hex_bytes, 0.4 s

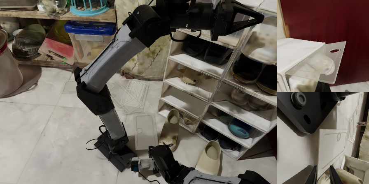R 60 755 330, -30 61 73, -10 -79 61, 23. L 256 178 373, 97 -7 -23, -23 -2 -97, 0. Camera 786, 0 74 67, 100 0 0

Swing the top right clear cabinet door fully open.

7F980C7F88047FF811BF5800800800800800800FFF
